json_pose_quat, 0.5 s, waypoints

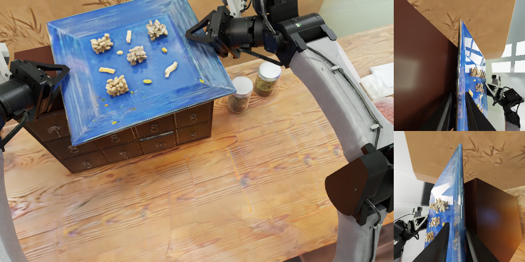R 562 -110 320, 61 67 -43, 1 -55 -84, 26. L 552 171 325, 60 -66 -45, 5 -53 84, 26. Camera 111 52 804, 43 -16 -89, -34 -94 0
{"right": {"position": [0.562, -0.110, 0.320], "rotation": [0.452, -0.833, 0.146, -0.284], "gripper": 0.026}, "left": {"position": [0.552, 0.171, 0.325], "rotation": [0.451, 0.833, 0.174, 0.269], "gripper": 0.026}}

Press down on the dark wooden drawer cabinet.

{"right": {"position": [0.551, -0.124, 0.324], "rotation": [0.449, -0.837, 0.144, -0.278], "gripper": 0.027}, "left": {"position": [0.541, 0.185, 0.332], "rotation": [0.451, 0.834, 0.171, 0.268], "gripper": 0.027}}
